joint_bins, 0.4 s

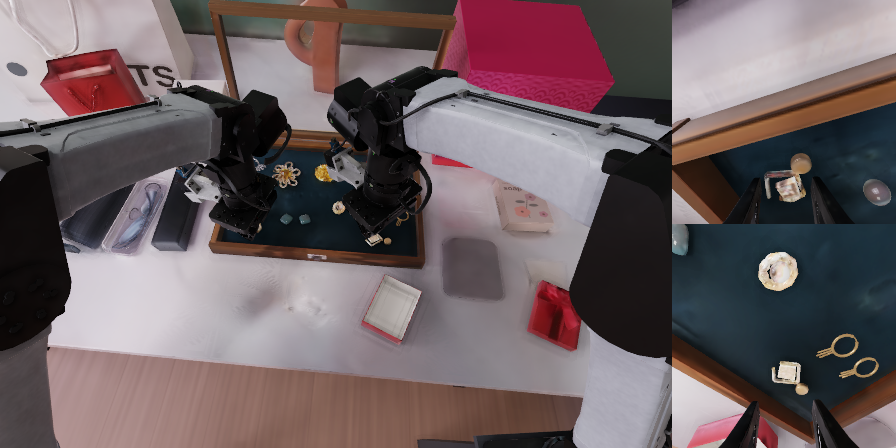R joints 32 122 99 -68 0 -5, 344 -92 59, -1 0 -100, 60 -80 0, 39. L joints -28 126 97 -61 0 -93, 370 113 21, 0 0 -100, 90 -43 0, 38. Camera 55 -1 553, 51 -5 -86, -5 -100 3

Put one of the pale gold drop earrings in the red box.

127 131 120 138 127 128 107 128 128 128 128 128 128 103
